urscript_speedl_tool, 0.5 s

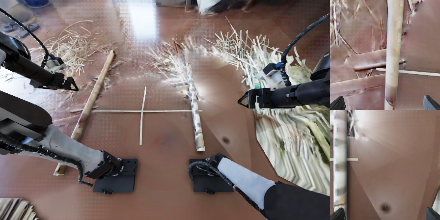R 353 321 191, -1 92 39, 100 0 1, 92. L -494 371 295, -12 97 19, 99 12 1, 93. Camera 557, 0 90 43, 100 0 0

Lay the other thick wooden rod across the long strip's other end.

speedl(in_tool([0.000, 0.000, 0.000, 0.00, 0.00, 0.00]), a=5) # right
rq_move(3) # right
speedl(in_tool([-0.001, 0.001, 0.001, -0.01, 0.00, 0.01]), a=5) # left
rq_move(1) # left
